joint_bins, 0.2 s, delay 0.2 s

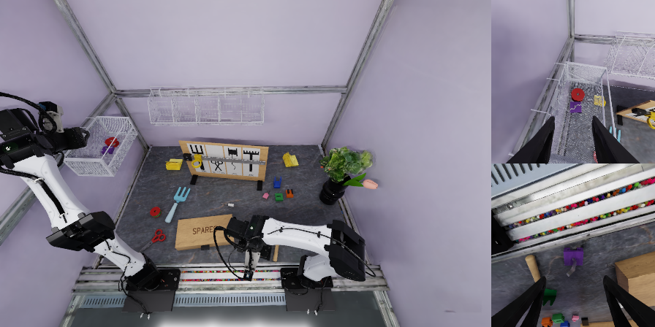R joints 68 81 53 -62 1 -98, 87 -98 72, 0 0 -100, 27 96 0, 78. L joints 40 105 140 -69 25 16, 388 525 438, 85 15 -50, 17 -99 -1, 50. Camera -120 -66 886, 63 0 -77, -1 -100 -1

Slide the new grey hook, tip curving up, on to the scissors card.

128 130 121 138 128 128 213 128 128 128 128 128 128 136
